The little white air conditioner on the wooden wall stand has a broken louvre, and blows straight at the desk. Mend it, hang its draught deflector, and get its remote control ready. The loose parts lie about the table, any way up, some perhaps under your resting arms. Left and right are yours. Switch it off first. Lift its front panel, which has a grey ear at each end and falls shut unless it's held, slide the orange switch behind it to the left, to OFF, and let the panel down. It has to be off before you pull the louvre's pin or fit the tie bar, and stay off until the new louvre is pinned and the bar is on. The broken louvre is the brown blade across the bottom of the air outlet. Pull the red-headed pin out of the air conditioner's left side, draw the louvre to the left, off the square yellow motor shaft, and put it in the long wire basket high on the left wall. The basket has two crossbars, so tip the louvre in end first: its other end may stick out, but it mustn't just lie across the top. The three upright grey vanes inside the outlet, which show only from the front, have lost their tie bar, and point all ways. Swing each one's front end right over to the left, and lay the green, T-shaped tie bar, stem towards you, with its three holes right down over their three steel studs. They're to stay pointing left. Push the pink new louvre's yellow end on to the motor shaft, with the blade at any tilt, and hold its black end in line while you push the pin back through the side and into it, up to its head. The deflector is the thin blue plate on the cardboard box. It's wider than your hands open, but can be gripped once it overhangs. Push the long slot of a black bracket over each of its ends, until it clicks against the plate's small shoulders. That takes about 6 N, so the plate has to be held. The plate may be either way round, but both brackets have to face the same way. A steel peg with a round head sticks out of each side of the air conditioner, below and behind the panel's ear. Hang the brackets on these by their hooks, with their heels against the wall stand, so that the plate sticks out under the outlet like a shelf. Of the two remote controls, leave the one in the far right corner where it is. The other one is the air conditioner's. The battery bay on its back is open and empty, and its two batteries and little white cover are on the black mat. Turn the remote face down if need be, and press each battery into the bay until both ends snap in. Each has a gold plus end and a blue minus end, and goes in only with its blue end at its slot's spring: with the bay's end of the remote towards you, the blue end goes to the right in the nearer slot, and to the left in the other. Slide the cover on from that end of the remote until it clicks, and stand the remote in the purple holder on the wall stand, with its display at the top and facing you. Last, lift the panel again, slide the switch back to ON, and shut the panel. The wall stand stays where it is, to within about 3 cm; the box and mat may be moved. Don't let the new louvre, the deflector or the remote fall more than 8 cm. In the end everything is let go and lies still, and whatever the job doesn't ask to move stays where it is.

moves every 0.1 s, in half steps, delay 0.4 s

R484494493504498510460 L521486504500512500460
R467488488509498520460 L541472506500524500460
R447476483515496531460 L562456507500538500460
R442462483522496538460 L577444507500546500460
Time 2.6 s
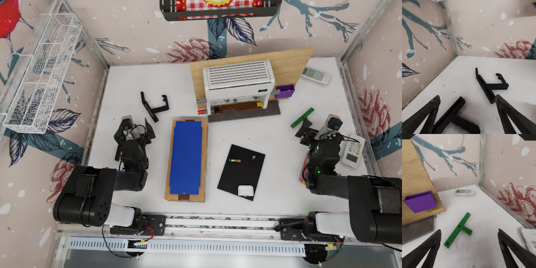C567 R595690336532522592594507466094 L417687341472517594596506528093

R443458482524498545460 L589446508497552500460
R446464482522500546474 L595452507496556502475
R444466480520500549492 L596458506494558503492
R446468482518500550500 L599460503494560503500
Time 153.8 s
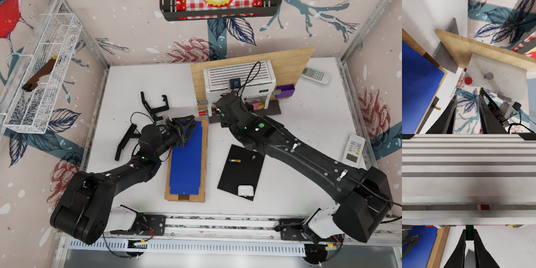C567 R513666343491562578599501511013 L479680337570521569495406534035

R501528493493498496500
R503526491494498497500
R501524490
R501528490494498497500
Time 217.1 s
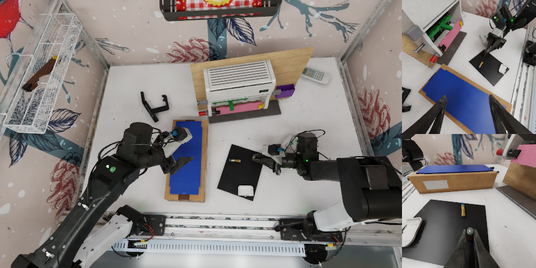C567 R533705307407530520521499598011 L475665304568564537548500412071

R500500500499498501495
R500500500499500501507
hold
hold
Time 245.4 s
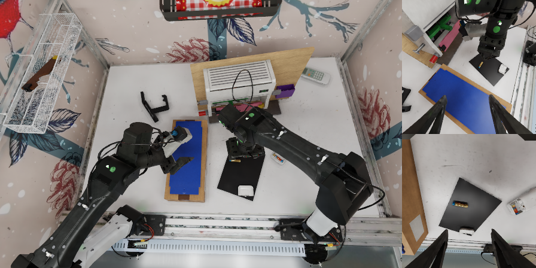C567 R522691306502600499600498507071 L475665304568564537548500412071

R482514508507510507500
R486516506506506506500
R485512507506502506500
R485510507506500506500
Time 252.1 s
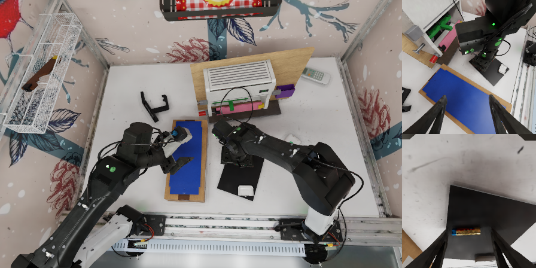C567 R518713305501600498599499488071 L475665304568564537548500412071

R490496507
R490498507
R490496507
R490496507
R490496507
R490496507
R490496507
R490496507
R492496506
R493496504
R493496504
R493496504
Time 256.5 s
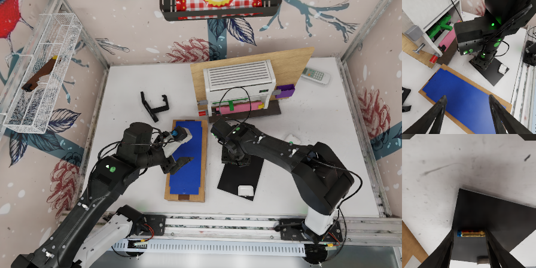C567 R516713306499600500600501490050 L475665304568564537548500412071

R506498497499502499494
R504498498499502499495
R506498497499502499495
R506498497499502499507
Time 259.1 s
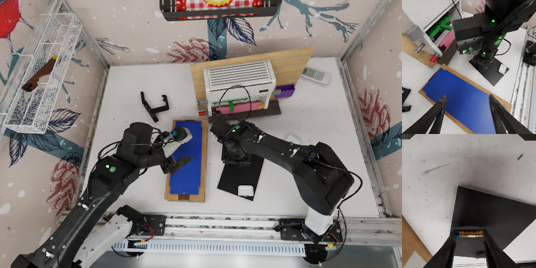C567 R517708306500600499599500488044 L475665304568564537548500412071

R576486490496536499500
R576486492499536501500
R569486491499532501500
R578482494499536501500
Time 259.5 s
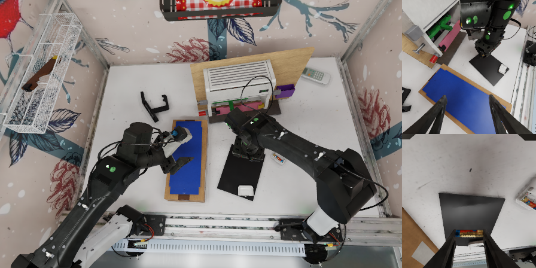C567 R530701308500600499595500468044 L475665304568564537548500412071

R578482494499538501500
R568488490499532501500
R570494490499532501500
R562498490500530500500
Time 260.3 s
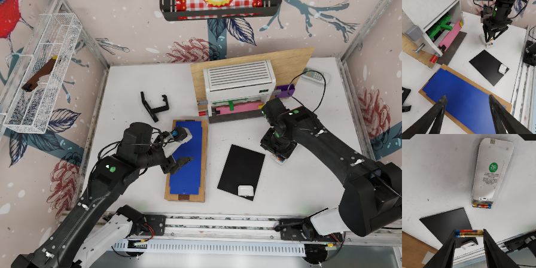C567 R552697309499600499577500436044 L475665304568564537548500412071

R511528503
R509528505
R506528503
R504524501
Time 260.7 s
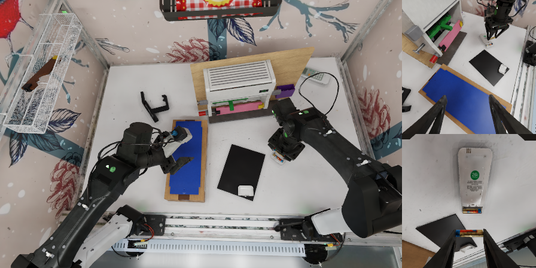C567 R557699308500600497572498431044 L475665304568564537548500412071

R504524501
R504528501
R506528500
R503522500
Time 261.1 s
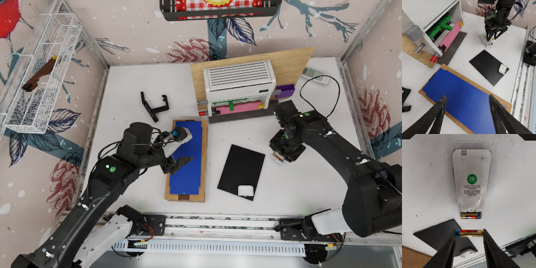C567 R558702309499600499571500430044 L475665304568564537548500412071

R501512501503496500500
R503510500
R503510500
R503510497
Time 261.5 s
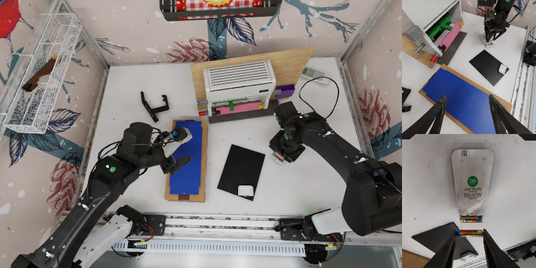C567 R558704310499600499571500430044 L475665304568564537548500412071

R503510497
R504510496
R504510496
R504510496
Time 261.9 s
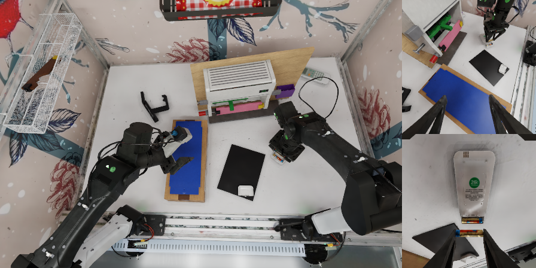C567 R558704310499600500571501430044 L475665304568564537548500412071

R504510496
R504510496
R503506497
hold
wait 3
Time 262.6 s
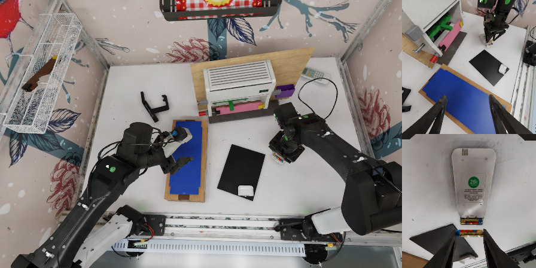C567 R559705309499600499572500431044 L475665304568564537548500412071

hold
R506506500
R510512501500502497500
R508512500
R509512503
R509514503501500496500
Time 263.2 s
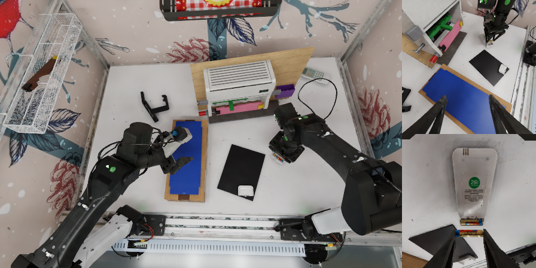C567 R559706310499600500573501431044 L475665304568564537548500412071

R509516503
R506516503
R503516503
R503516503
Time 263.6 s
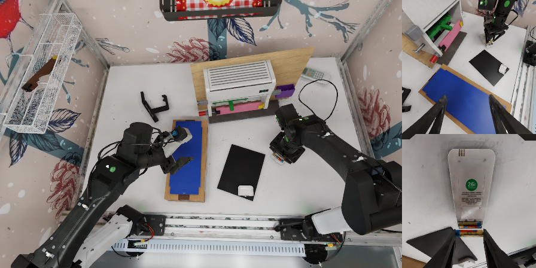C567 R560707309499600500572501431044 L475665304568564537548500412071

R501514501
R501508501
R501506501
R501506499
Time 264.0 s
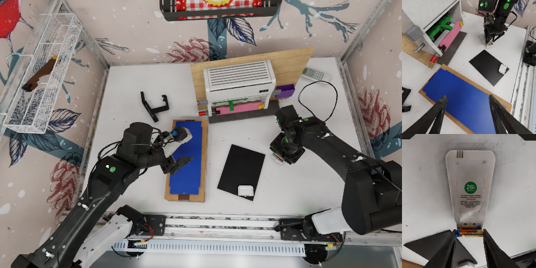C567 R560709310500600501572501431044 L475665304568564537548500412071

R501506499
R501506499
R501506499
R501506499
R500506500
R500504500
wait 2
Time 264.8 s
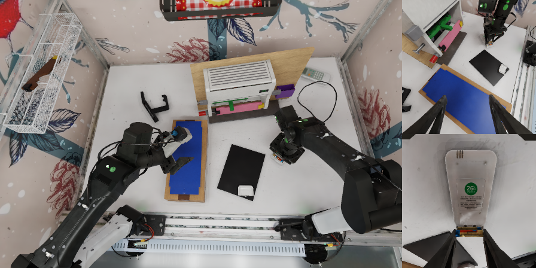C567 R560709310500600501572500431044 L475665304568564537548500412071

hold
R499492504501500501514
R499484507504500501511
R497476506503500500506
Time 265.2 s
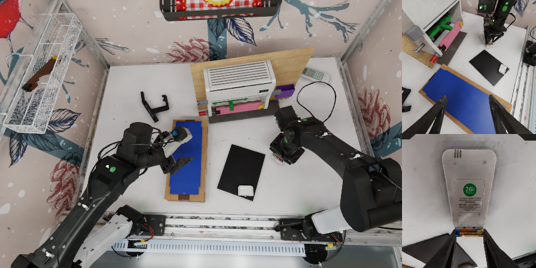C567 R560710310501600500572499431044 L475665304568564537548500412071

R497470506
R496458507
R495450509504498501500
R497460506
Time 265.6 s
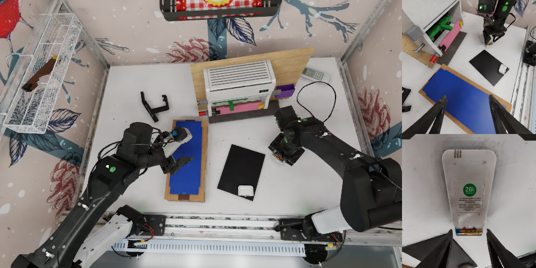C567 R561710309501600500572499431055 L475665304568564537548500412071

R500476500501500501500
R501484499
R500486500
R499486501
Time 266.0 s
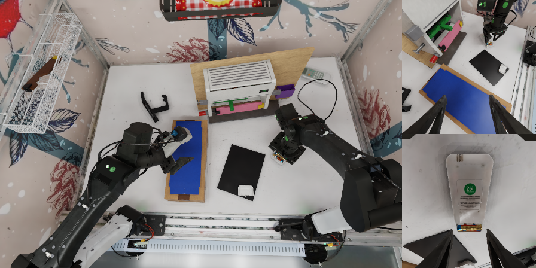C567 R560707310501600500572499431055 L475665304568564537548500412071

R496486502
R496486502
R497486503
R499486504
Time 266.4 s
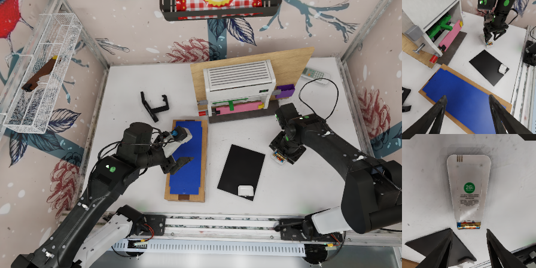C567 R561706309501600499572498431055 L475665304568564537548500412071

R497486506
R497486506
R497486506
R497486506
R496486504
R496486504
R497496503504498501468
R497502503504500501468
R499508501503500500482
R499508501
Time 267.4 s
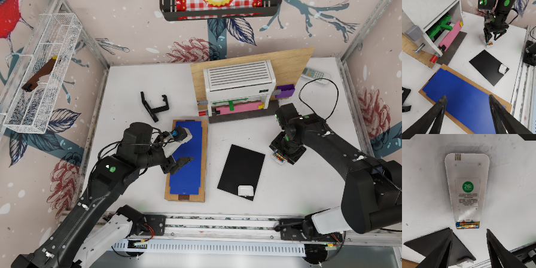C567 R561706309501600498572498431055 L475665304568564537548500412071

R501514499
R503520497
R501512499503500500500
R500504503
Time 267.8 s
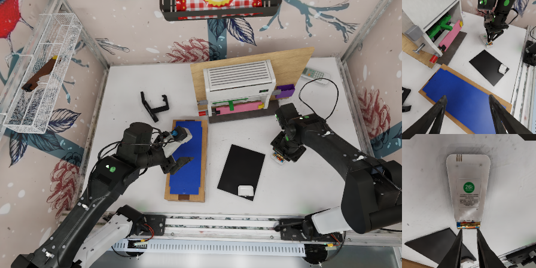C567 R561706310501600499572499431023 L475665304568564537548500412071

hold
hold
hold
hold
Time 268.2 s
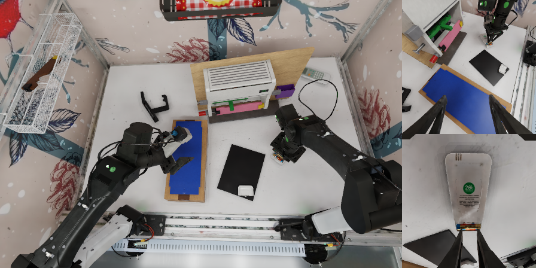C567 R561707310501600500572499431023 L475665304568564537548500412071

R500504503
R500510503
R500514500
R500518497
R501520496
R501522496
R501520493
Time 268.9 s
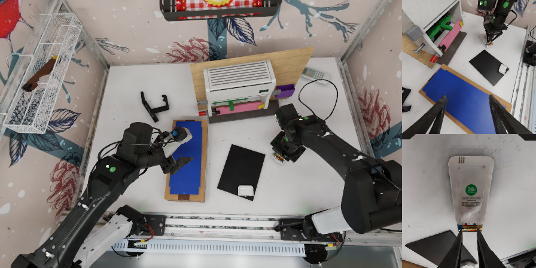C567 R560708311501600502572501431023 L475665304568564537548500412071

R503520491
R503520489494500500500
R504520487493500499500
R502518486493500499500
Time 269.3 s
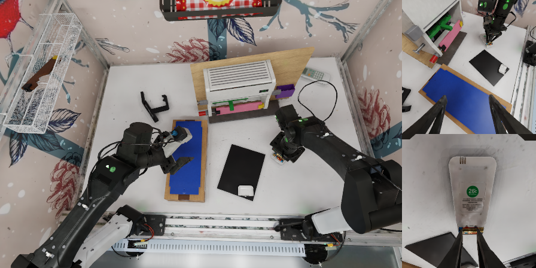C567 R560709311501600503572501431023 L475665304568564537548500412071

R501518487493498499500
R501518487493498499500
R503518489493500499500
R503518489493500499500
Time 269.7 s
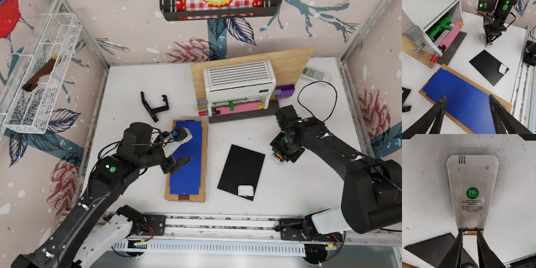C567 R560709311501600503572501431023 L475665304568564537548500412071

R503518489493500499500
R503518489493500499500
R503518489493500499500
R503516489494500500500
R501512490
R501512490
R500512489
R500512489
R500512489
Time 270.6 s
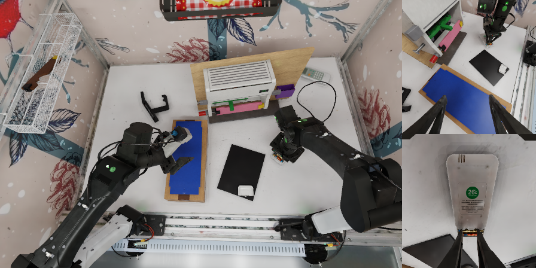C567 R560710311501600502572501431023 L475665304568564537548500412071

R500512489
R500512489
R503512489
R503512489
R501512487
R498500493
R499488499497498500500
R496484499500500500500
R494480497
R493482493501502499500
R491484489
R491484489
R496486490
R500486492501502499500
R500484494
R500484494
R500484494
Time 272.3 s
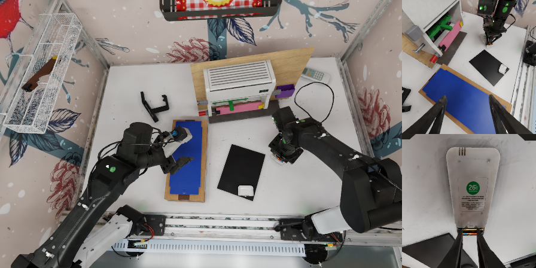C567 R560710310502600501573500431023 L475665304568564537548500412071

R500484494
R500484494
R500484494
R500486497
R500490500
R499496501
hold
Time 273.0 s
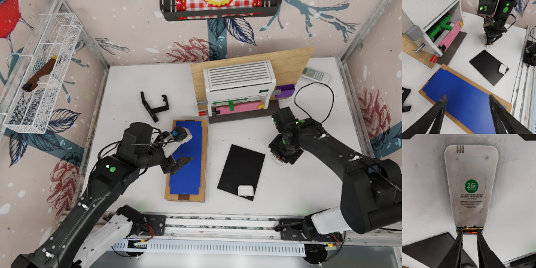C567 R560709309502600501572499431023 L475665304568564537548500412071

R499498504
R499498504
R499498504
R499498504
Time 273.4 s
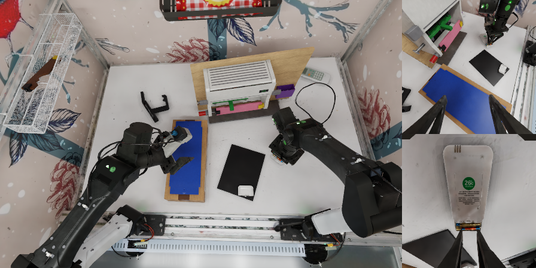C567 R560708308502600501572499431023 L475665304568564537548500412071

R499498504
R499498504
R499498504
R499498504
R499498504
R499498504
R500498506
R500498503
R499498504
R499498504
R500498503
R500498503
R499498504
R500498503
R500498503
R500498503
R500498503
R499498504
R500498503
R500498503
R500502503
R500506503
R500508503
R500512503
R500514503
R501518501
R503518497
R504520493496500499500
R504520490
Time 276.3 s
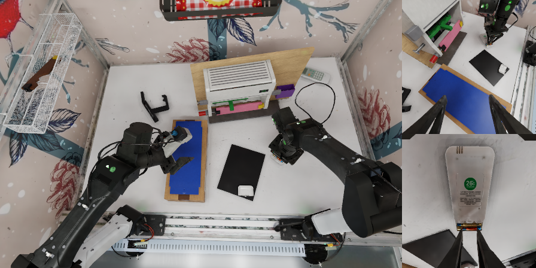C567 R559708309502600503572500431023 L475665304568564537548500412071

R504520490494500500500
R504522490493500499500
R504522490493500499500
R503520491493498499500
